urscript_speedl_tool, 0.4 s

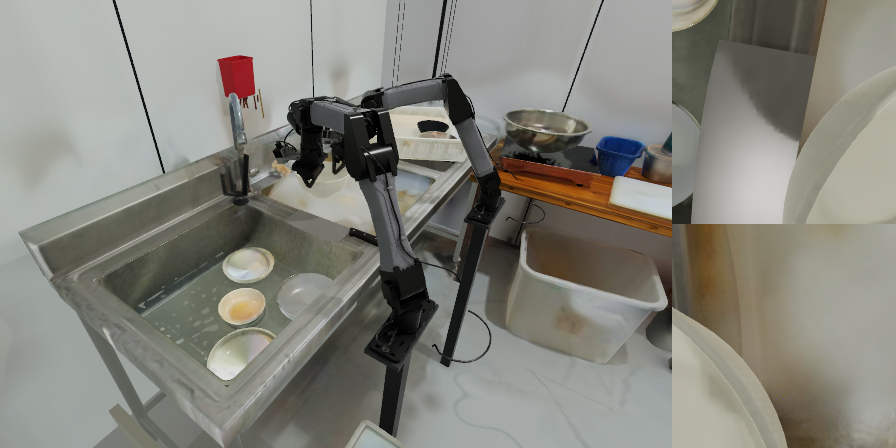R 1 507 1102, -42 91 6, 61 23 76, 8. L -79 486 965, -9 96 27, 42 -21 89, 7. Camera 707, 0 55 84, 100 0 0

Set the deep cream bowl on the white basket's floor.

speedl(in_tool([-0.001, 0.000, 0.001, 0.00, 0.01, 0.01]), a=5) # right
rq_move(252) # right
speedl(in_tool([-0.004, 0.005, 0.000, 0.00, 0.00, 0.00]), a=5) # left
rq_move(255) # left
